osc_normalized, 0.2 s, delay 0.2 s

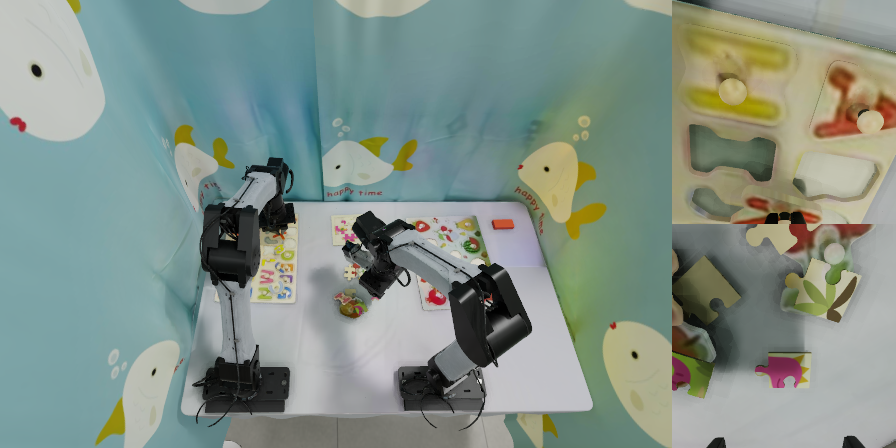R 225 -93 72, -1 0 -100, 75 -66 -1, 55. L 411 182 34, -2 0 -100, 17 -99 0, 8. Camera -115 18 930, 52 0 -85, -1 -100 0

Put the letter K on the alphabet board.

[0.000, 0.000, 0.000, 0.000, 0.000, 0.000, -0.14, 0.003, 0.002, -0.002, 0.005, -0.004, -0.001, 0.94]
